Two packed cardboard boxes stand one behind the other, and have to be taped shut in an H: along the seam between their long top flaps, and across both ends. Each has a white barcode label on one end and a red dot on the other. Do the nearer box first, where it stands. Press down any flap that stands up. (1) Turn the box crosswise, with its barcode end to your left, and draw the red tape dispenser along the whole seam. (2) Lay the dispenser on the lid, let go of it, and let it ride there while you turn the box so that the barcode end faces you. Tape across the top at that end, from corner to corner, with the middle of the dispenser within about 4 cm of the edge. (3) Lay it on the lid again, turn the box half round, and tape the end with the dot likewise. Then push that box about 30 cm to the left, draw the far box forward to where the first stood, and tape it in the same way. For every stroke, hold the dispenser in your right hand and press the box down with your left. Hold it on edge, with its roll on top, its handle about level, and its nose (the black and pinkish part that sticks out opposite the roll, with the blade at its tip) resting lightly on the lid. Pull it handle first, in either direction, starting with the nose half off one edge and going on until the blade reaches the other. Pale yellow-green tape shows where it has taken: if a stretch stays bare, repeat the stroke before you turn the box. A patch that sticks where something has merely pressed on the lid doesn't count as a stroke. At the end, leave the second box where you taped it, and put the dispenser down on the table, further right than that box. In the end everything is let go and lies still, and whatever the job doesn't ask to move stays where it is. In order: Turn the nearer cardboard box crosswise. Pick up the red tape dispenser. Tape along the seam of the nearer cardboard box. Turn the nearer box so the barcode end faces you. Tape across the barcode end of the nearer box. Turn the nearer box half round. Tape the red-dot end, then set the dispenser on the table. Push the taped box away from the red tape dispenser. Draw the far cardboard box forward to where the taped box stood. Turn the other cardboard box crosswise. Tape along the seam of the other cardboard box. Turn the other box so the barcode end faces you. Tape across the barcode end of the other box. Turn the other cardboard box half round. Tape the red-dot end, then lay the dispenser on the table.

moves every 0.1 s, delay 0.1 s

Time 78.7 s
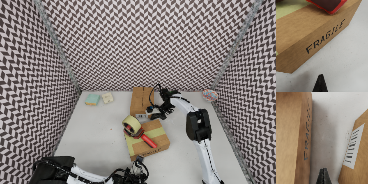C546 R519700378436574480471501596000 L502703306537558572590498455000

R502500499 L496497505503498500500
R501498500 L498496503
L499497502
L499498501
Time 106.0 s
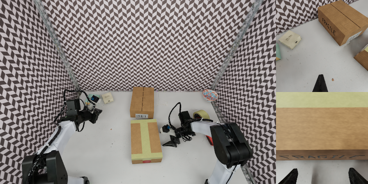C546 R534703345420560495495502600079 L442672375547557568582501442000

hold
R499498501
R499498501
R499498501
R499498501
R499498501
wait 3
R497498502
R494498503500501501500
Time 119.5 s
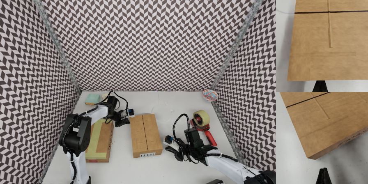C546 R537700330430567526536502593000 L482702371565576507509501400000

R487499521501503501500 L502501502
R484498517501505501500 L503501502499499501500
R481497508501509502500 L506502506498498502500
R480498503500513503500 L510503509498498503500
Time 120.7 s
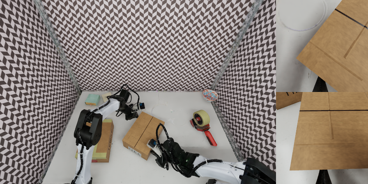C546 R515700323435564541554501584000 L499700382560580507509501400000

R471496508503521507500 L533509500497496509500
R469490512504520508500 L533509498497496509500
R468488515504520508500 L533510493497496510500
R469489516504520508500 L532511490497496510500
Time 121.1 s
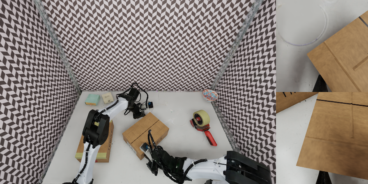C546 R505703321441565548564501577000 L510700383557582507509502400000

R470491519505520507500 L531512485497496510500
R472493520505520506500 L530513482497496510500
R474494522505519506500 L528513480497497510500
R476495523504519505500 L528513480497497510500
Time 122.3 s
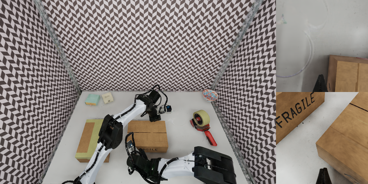C546 R488702324455562564581499558000 L533698376549587506508502400000

R588506478489507477500 L456444513524475503500
R596507479486507477500 L453424502529472500500
R598511483483504479514 L455426481531471499500
R598513486481502482506 L460438468531470499500
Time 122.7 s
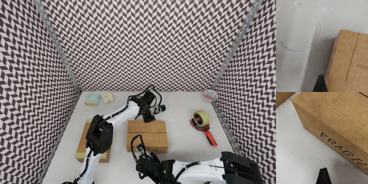C546 R507699316466574558582493557001 L518690373540589524525515404000

R595511495482499487508 L467465450529470502500
R589508497483495492500 L469482443528468503500
R580503504488493498515 L474492445529469502500
R572500507491490502511 L477493448531470501500
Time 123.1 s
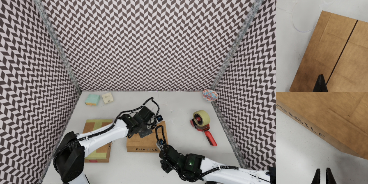C546 R539696319472584547585499552014 L509683346528582551541538417000

R564496511496489504514 L484493462529477499500
R557494514500488506509 L488494474525482498500
R553491519505488507514 L490491493518487496500
R552489524509489508510 L491488504513490496500
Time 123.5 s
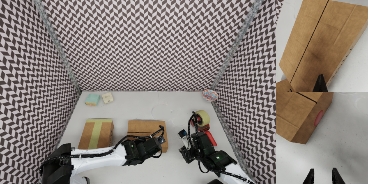C546 R561691327469581550588504548030 L508687330520574564544552426000

R556483533515491508515 L493485510511492495500
R559478542520492507511 L493485510510493495500
R565482547525494505515 L492485510509493496500
R570487551529497502510 L492486509509493496500
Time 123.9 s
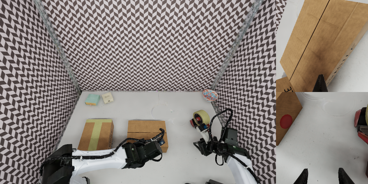C546 R585688337467574558590507542049 L507687330519572567546553429000

R564501544528499501508 L492485509509493497500
R557509537527501499500 L492486509509494497500
R537514524519500500500 L494487508508495497500
R520518510510501502500 L495491506506496498500
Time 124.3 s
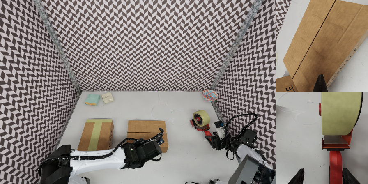C546 R609693349469560574593502537059 L506685331519569570550555433000

R504513502505499503500 L497495504504497500500
R498508498503499503500 L498498502
R497505497502499502500
R497506496
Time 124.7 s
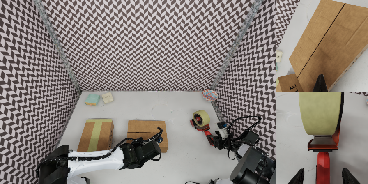C546 R611695350469557576593500537059 L505683333517566573552557437000

R496507495500500503500 L501502499
R496507495500500504500 L501502499
R496507495499500503500 L501502499
R498504498 L501502500
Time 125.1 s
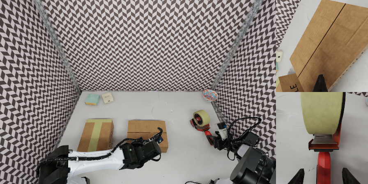C546 R610696350468556577593501538059 L505683333517565574552557437000

R499501499 L500502500
L500502500
hold
hold
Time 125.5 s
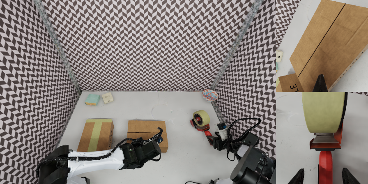C546 R610696349468556577593502538059 L505683333517565574552557437000

hold
R502502503501501499500
R504504506502501498500
R503512510503501498500
R502517514502501498500
R500522515
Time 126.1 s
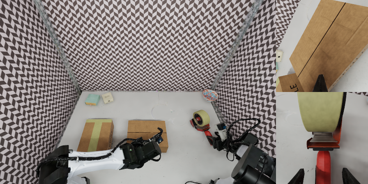C546 R611699350468555578593501537059 L505683333517566573552557437000

R500523516
R500522513501502498500
R500522511500502498500
R500515508499502499493
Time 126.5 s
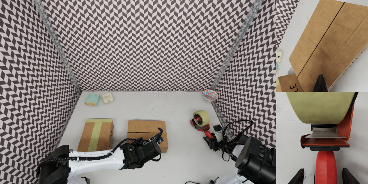C546 R609708353467555577592503538059 L505684333517566573552557436000

R500510506499501499493
R500504504499501498460
R500503503499501499460
R499504502498501499464
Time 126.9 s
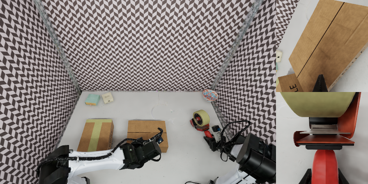C546 R609710354467555577593502538031 L505684332517566573551557436000

R498504502498501499474
R498504502498501499474
R498504502498500499474
R499504501
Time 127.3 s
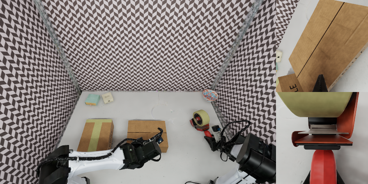C546 R609710354468555577593503537027 L505684332517566573551557436000

R499504501
R499504500
R499503499
R499503498498500500490
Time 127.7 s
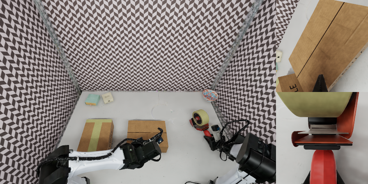C546 R609710355468555577593502537027 L505684332517566573551557436000

R499497499499500501490
R498490500500499502490
R497477502502498502490
R496466504505496502490
R491453504507495503490
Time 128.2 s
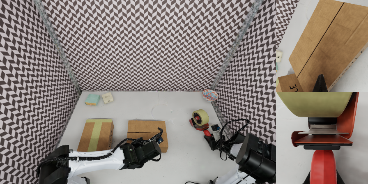C546 R608710355468556576593504537027 L505684333517566573551557436000

R488442506510492505490
R479424510514488505490
R473407515519485505490
R461395519523480504490
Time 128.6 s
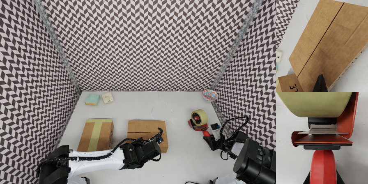C546 R604704351464561570592511538027 L505684333517566573551557436000

R450392519525476504490
R436401516523471505490
R427409511521469506490
R422419506517468505490
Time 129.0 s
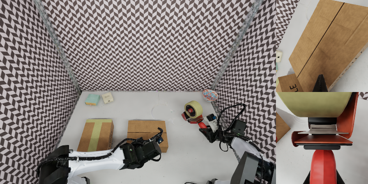C546 R591686356452558566584508554027 L505684333517566573551557436000

R420423503516467504490
R421425501514467502490
R423428499513468500490
R426434498510470498490
